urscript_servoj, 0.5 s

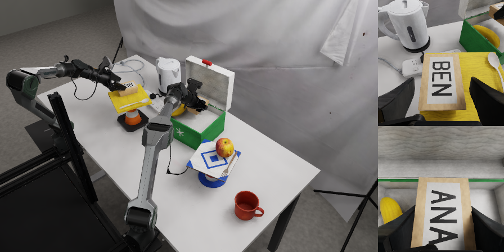R joints 19 140 -132 -22 51 35, 543 11 147, 65 11 -75, 17 -99 0, 65. L joints 22 67 -38 -58 33 78, 321 314 218, 78 -21 -60, -27 -96 -1, 75. Camera -230 -798 1037, 49 55 -68, 75 -67 0
servoj([0.3294, 2.4408, -2.2974, -0.3846, 0.8893, 0.6031]) # right
rq_move(89) # right
servoj([0.3912, 1.1727, -0.6663, -1.0129, 0.5814, 1.3611]) # left
rq_move(62) # left

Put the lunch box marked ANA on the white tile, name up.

servoj([0.3294, 2.4288, -2.3072, -0.3812, 0.8959, 0.5925]) # right
rq_move(120) # right
rq_move(64) # left
